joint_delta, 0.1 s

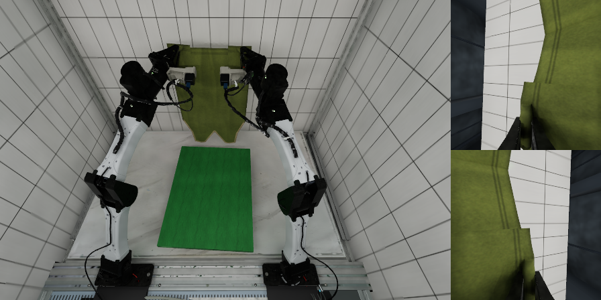R joints 16 117 135 5 -8 -98, 552 -126 584, 84 38 38, -42 3 91, 11. L joints -16 125 147 2 13 96, 567 97 583, 80 -47 38, 42 -2 -91, 11. Camera -108 -66 886, 63 0 -78, 0 -100 0

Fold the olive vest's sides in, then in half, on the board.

R499505503498498501489 L500500500500500500489
